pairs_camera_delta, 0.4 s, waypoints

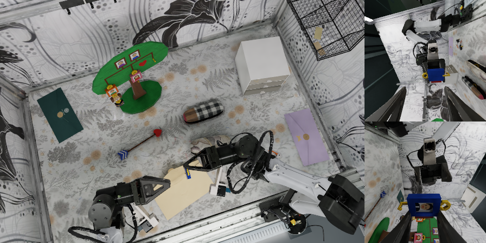R 19 131 850, -96 25 -11, 5 -23 -97, 45. L -48 179 809, 97 -22 5, -3 10 99, 70. Camera 1112, 0 -28 -96

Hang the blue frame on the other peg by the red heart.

R: grip=-45 | L: position x=-2 y=+4 z=+5 rotation rx=-2.1 ry=+0.5 rz=-0.1 grip=+1
